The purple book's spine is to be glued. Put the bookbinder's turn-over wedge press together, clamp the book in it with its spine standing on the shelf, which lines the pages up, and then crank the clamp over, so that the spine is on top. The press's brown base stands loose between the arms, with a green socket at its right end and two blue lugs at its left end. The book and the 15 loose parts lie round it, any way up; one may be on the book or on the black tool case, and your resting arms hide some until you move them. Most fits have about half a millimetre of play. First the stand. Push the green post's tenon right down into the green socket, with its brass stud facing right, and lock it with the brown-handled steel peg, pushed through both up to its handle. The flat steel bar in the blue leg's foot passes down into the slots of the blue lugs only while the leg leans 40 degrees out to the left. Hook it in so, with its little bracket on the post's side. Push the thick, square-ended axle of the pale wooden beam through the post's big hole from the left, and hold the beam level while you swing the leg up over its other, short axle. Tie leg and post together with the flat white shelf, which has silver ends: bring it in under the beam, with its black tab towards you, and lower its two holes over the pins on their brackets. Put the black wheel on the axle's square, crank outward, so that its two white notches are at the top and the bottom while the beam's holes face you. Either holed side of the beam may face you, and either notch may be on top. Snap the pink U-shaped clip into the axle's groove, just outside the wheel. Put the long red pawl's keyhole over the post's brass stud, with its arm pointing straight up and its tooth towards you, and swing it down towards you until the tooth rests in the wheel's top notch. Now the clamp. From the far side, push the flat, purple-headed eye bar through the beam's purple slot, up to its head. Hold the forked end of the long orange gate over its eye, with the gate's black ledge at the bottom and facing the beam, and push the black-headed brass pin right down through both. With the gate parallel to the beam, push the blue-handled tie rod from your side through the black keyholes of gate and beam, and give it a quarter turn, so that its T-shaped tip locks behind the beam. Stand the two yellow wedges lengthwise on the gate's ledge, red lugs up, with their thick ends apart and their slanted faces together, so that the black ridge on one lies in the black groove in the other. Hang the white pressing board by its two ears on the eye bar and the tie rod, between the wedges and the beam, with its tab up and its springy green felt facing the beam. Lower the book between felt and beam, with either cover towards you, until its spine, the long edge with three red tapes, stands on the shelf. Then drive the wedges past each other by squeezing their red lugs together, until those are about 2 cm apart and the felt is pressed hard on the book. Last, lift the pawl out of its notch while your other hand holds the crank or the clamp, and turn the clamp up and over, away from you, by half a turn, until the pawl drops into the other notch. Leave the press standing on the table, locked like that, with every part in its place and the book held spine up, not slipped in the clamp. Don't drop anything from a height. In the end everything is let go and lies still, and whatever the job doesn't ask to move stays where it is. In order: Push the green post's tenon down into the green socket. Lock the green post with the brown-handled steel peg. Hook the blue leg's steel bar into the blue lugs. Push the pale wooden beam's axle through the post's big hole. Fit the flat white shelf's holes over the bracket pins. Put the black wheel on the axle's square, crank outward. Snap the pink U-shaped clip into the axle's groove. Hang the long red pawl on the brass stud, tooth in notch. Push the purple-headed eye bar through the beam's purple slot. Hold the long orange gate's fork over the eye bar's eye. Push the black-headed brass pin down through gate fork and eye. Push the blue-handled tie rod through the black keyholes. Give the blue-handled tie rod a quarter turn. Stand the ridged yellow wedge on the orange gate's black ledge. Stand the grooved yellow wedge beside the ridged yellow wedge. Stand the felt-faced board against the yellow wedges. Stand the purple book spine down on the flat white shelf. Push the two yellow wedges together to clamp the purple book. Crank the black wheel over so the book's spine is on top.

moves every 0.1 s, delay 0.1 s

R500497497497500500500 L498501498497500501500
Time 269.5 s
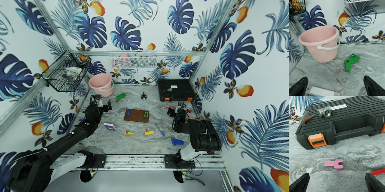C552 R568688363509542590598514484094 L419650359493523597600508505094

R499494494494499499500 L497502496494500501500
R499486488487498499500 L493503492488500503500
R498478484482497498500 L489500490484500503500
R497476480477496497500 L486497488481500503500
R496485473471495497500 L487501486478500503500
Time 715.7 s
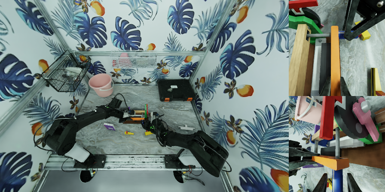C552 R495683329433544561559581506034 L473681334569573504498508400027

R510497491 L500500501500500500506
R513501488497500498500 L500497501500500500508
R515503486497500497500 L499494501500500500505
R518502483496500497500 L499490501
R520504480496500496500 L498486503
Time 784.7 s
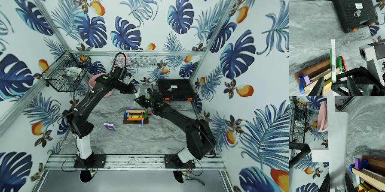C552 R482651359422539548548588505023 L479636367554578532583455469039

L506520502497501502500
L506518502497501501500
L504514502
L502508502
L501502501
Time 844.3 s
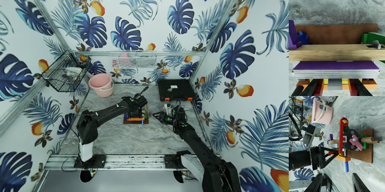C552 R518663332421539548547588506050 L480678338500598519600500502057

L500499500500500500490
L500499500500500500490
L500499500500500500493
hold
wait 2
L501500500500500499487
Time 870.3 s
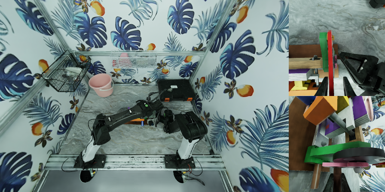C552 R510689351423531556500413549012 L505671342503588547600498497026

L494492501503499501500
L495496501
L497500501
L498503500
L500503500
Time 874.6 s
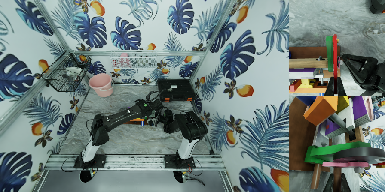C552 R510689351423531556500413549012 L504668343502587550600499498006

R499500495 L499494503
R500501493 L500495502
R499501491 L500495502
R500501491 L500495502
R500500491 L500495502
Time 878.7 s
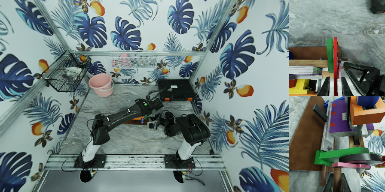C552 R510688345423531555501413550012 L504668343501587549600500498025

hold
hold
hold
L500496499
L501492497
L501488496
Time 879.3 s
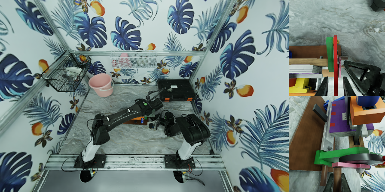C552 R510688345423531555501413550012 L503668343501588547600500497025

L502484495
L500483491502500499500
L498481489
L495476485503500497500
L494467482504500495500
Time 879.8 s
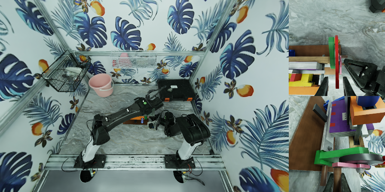C552 R510688345423531555501413550012 L503664341501588547600500497025

L491460481505500493500
L489459482506499493500
R500499499 L476470486505500494500
L464481489504501496500
R500499498 L468488494504501497500
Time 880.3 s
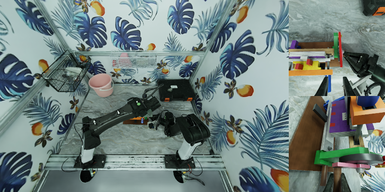C552 R510688345423531555501413550012 L495654334506587549600495496025

R500497497 L470485499505502495500
R500496495 L471486501505503493500
R500496494 L470491499504504495500
R500494493 L469489499504504494500
R500493492 L469488499505505493500
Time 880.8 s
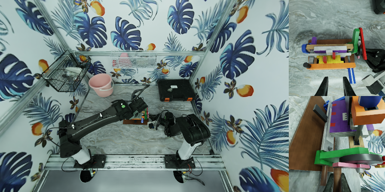C552 R510688345423531555501413550012 L480651333509586551600493494025

R500493493 L472491498504505494500
R500493494 L470490498504506495500
R500492494 L470490499505506494500
R500492495 L471493498504506495500
R500492495 L469492497504506495500
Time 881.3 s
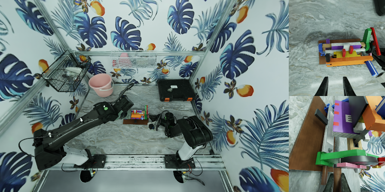C552 R510686343422531555500413550012 L464650331514584552599489491025

R500492495 L469491498504507495500
R501494496 L472493498504507496500
R501494496 L471493497504507496500
R501495496 L472494496504508496500
R501495496 L473495496504507496500
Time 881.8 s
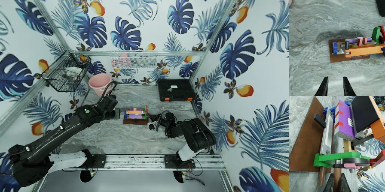C552 R510684342422530555500413549012 L449648330519583553598486488025

R501494496 L486496498503507497500
R501494497 L499496499503507498500
R501493497 L506499500502506498500
R501493498 L506500501502504498500
R501493499498502499490 L505500502502502498500
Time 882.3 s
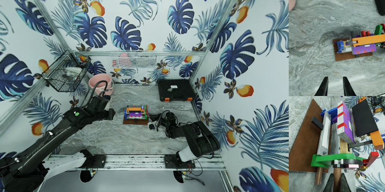C552 R510680342422529555501412547012 L444647329522582553597485483025

R501495499497502499490 L504500502
R501496500496502499490 L503499502
R501497501495502499490 L502498502
R501498501495502499490 L501497501
R501499501495501499490 L501497501
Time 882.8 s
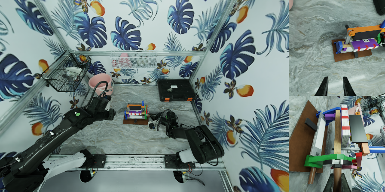C552 R510676342422527556501411545012 L445647330524581554597484482025

R502500501494501499490
R502500501494501499490
R502500501494501499490
R502501501494501499490
R502502501494501499490
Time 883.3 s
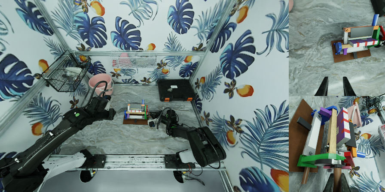C552 R510673345423527557502411545012 L445647330524580555597483482025

R502502501494500499490
R502502502494500499490
R501502502494500499490
R501503499495500499490
R501504497495499499490
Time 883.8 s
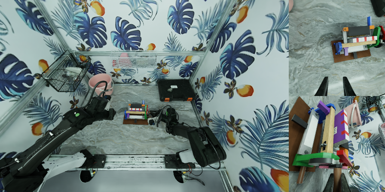C552 R510672347423529557502411546012 L445647330524580555597483482025

R501504497496500499490
R501504496496500499490
R501504496496500499490
R501504497496500499490
R501504497496500499490
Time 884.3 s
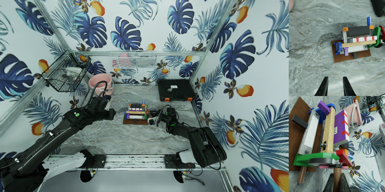C552 R510672346423530557501412548012 L445647330524580555597483482025

R501504498
R501504498
R501503499
R501503499
R501503499
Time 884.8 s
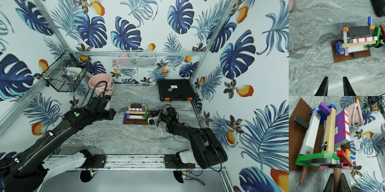C552 R510672346423531556501413549012 L445647330524580555597483482025

R501503499
R501503499
R501503499
R501503499
R501503499
R500503499
R500503499
R500502501
R500501502
R500501503
R500500504
R500499505500500500490
R500499506
R500499506
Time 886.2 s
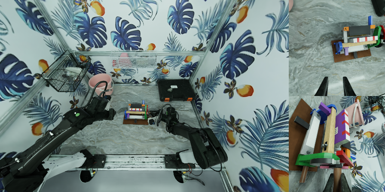C552 R510672346423531555501413550012 L445647330524580555597483482025

R499499506
R499499507
R499499507
R500498508
R500499508
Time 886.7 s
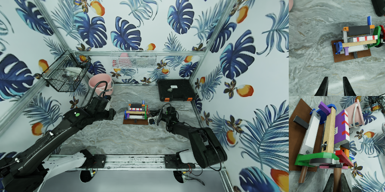C552 R511672347423531555501414550012 L445647330524580555597483482025

R500499508
R499499507
R499499507
R500499507
R500499508
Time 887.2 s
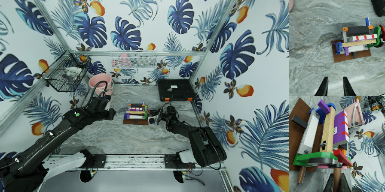C552 R511672348423531555501414551012 L445647330524580555597483482025

R500499508
R499500507
R499500506
R500500505
R500500505
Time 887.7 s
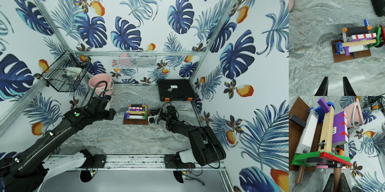C552 R511672349423531555501414551012 L445647330524580555597483482025

R500500505
R500500504
R500500503
hold
hold
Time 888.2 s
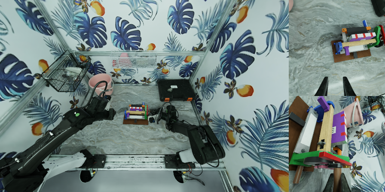C552 R511672350423531555501413550012 L445647330524580555597483482025

hold
hold
hold
hold
hold
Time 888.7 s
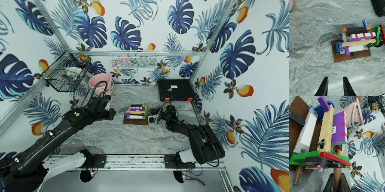C552 R511672350423531555501413550012 L445647330524580555597483482025

hold
hold
R500500501500500500509
hold
R500500500500500500514
R500500500500500500508
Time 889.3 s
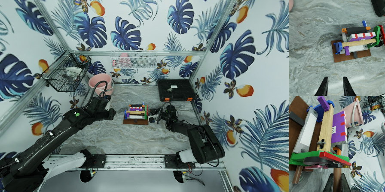C552 R511672350423531555501413550017 L445647330524580555597483482025

R500500500500500500513
R501499500500500501508
R501499500500500501516
R501499500500501501511
R502499500500501500513
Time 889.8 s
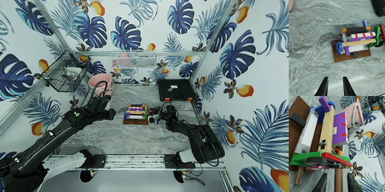C552 R510672349422531554500413550040 L445647330524580555597483482025

R503499499500501500508
R506497497
R509496494
R511494491
R512494490
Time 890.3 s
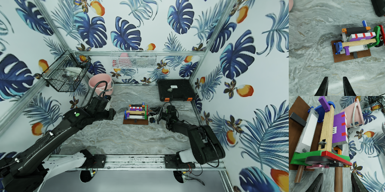C552 R512672349422531555501414550047 L445647330524580555597483482025

R514494489
R516495489
R526494490
R534492491
R526495492
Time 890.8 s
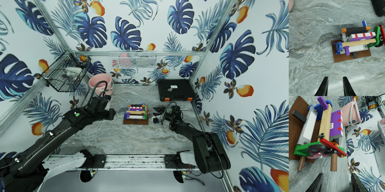C552 R521668347424530557503413549047 L445647330524580555597483482025

R522495491499497499500
R518492492500496499500
R522488495501497500500
R515488496502497500500
R510491495502496500500
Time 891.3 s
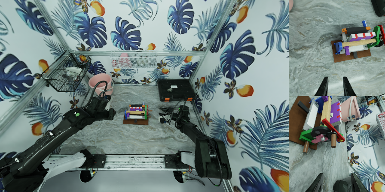C552 R531667346424531557503414551047 L445647330524580555597483482025

R509492494501496500500
R511490496501497500500
R510489497
R508490497
R507492496
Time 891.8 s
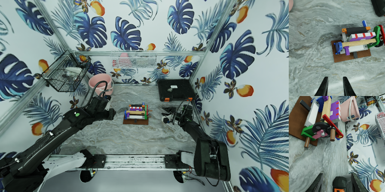C552 R535666345423532556502414551047 L445647330524580555597483482025

R508491497
R507491497
R504492498
R501493497
R500494498
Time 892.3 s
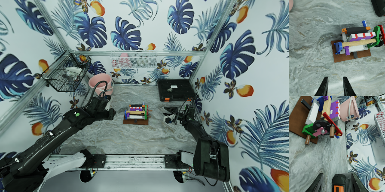C552 R538666345423532555501414551047 L445647330524580555597483482025

R500494498
R501493499
R501493499
R501493500
R500495500
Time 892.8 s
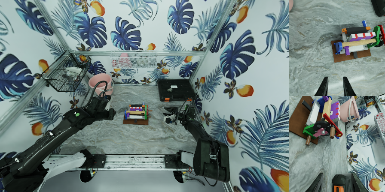C552 R538664345422531555501414550047 L445647330524580555597483482025

R500498499
hold
hold
hold
hold
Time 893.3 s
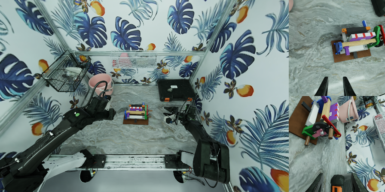C552 R538664344422531555501413550047 L445647330524580555597483482025

hold
hold
hold
hold
hold
